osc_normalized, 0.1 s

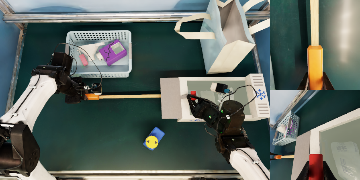R 342 -220 105, 74 44 -50, 0 -75 -66, 20. L 369 219 52, -3 -31 -95, -100 0 3, 22. Camera 150 -1 853, 29 1 -96, 0 -100 -1

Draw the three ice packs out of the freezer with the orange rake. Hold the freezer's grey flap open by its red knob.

[0.000, 0.000, 0.000, 0.008, 0.000, 0.000, 1.00, -0.009, -0.007, -0.002, -0.004, -0.002, 0.005, 1.00]
